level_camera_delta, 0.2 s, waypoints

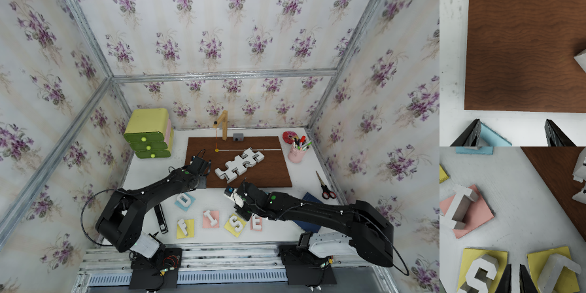R 62 781 308, -46 83 32, 51 -4 86, 7. L -132 789 438, -4 87 49, 100 4 2, 67. Camera 866, -1 77 64, 100 2 0

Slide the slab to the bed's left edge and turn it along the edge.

R485480490503515513501 L533496518499527496501
